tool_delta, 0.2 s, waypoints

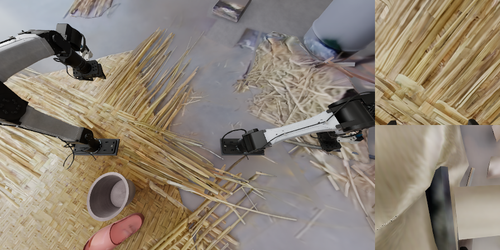R 787 723 139, 57 75 -34, -22 -27 -94, 32. L -455 525 455, -6 97 24, 98 1 20, 59. Camera 746, 0 93 36, 100 0 0

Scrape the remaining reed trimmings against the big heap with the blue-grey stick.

R512531480496500502468 L500500500500500500501
